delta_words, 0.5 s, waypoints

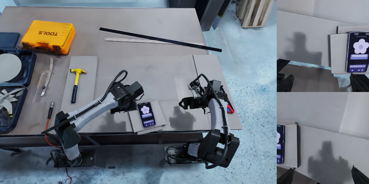R 296 845 373, -36 87 33, 92 29 26, 91. L -69 809 322, -4 99 16, 98 1 19, 91. Camera 985, 1 89 47, 100 -1 0

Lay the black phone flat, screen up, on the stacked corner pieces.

done
